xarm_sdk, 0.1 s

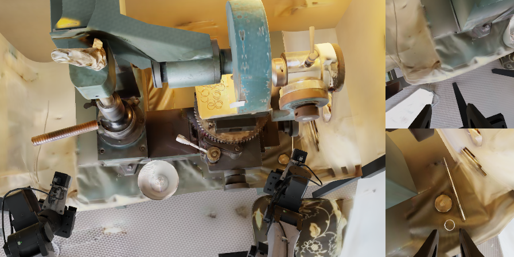R 237 -336 44, 58 -24 -78, -43 -90 -4, 28. L 186 251 159, 38 -14 -92, -35 -94 0, 45. Camera 35 -55 1367, 26 -3 -97, -10 -99 0
right.set_servo_cartesian([236.8, -335.7, 44.4, -176.9, -39.0, -27.5])
right.set_gripper_position(255)
left.set_servo_cartesian([186.5, 250.8, 159.3, 179.8, -23.8, -20.1])
left.set_gripper_position(412)

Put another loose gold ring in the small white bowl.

right.set_servo_cartesian([236.7, -335.7, 44.3, -176.8, -39.0, -27.5])
right.set_gripper_position(249)
left.set_servo_cartesian([187.9, 250.5, 160.7, 180.0, -24.2, -20.3])
